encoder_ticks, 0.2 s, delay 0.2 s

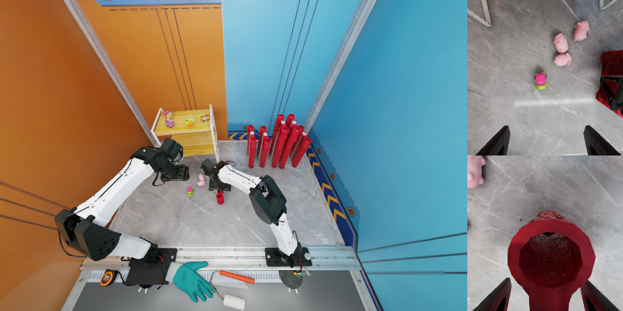R joints 47 124 100 -58 6 48, 321 14 54, 19 4 -98, -2 -100 -4, 69. L joints -20 89 86 -73 -1 -20, 306 197 195, 25 -7 -97, -1 -100 7, 70. Camera -54 -62 794, 64 0 -77, 0 -100 0
2584,3454,3188,1390,2118,2593,69,1824,3059,3031,1222,2037,1826,70

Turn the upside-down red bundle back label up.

2601,3423,3248,1262,2125,2603,69,1824,3073,3036,1157,2014,1824,70
